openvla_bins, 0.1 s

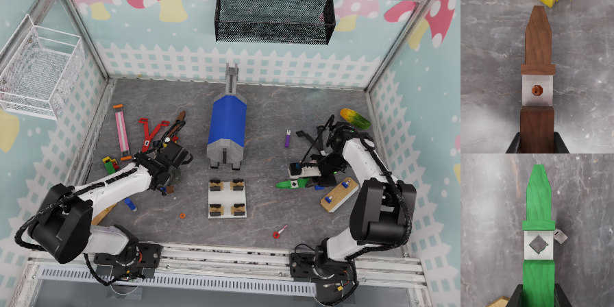R 255 92 935, -37 49 79, -11 -87 49, 24. L -215 79 972, -12 10 99, 97 -22 14, 24. Camera 944, 1 -49 -87

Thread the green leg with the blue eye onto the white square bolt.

128 128 128 128 128 128 0 128 129 130 128 128 128 0
